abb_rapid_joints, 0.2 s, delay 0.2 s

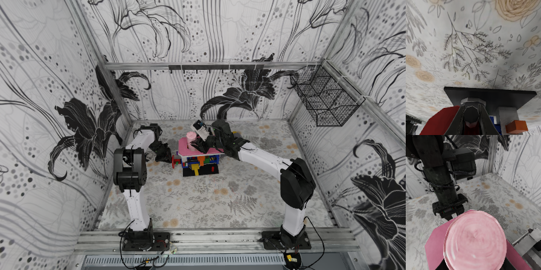R joints 40 109 87 -5 -22 -6, 386 103 237, 39 82 -42, 89 -45 -7, 39. L joints 0 118 91 -67 24 -93, 377 242 73, -4 -38 -92, 100 5 -7, 14. Camera -129 58 895, 64 0 -77, -1 -100 -1
T_ROB_R: MoveAbsJ [39.8,109.1,87.4,-5.4,-22.5,-6.0], vmax, fine, tool0;
T_ROB_R: g_MoveTo 39.5;
T_ROB_L: MoveAbsJ [-0.2,117.8,91.0,-67.1,23.9,-93.3], vmax, fine, tool0;
T_ROB_L: g_MoveTo 14.1;

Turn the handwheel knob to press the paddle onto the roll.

T_ROB_R: MoveAbsJ [39.9,109.2,87.5,-5.4,-22.5,-6.0], vmax, fine, tool0;
T_ROB_R: g_MoveTo 0.0;
T_ROB_L: MoveAbsJ [0.6,116.5,92.7,-65.7,26.7,-93.3], vmax, fine, tool0;
T_ROB_L: g_MoveTo 0.0;
